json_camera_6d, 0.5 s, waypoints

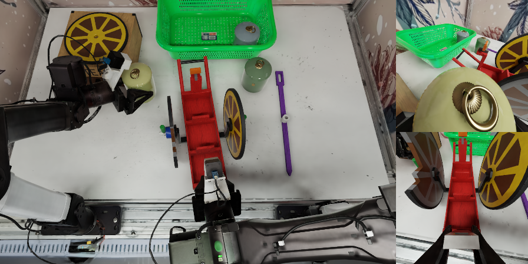R 33 116 587, -11 -50 86, 99 -13 5, 32. L -158 -133 681, 80 -31 52, 54 74 -39, 79. Camera 700, 0 -34 -94
{"right": {"position": [0.033, 0.116, 0.587], "rotation": [-0.092, -0.856, -0.508, 0.990, -0.133, 0.045], "gripper": 0.032}, "left": {"position": [-0.158, -0.133, 0.681], "rotation": [0.263, -0.596, -0.759, 0.544, 0.741, -0.394], "gripper": 0.079}}

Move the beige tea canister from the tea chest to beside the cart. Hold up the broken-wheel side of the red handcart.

{"right": {"position": [0.029, 0.118, 0.588], "rotation": [-0.049, -0.849, -0.527, 0.993, -0.100, 0.069], "gripper": 0.000}, "left": {"position": [-0.153, -0.113, 0.729], "rotation": [0.259, -0.505, -0.824, 0.502, 0.799, -0.331], "gripper": 0.068}}
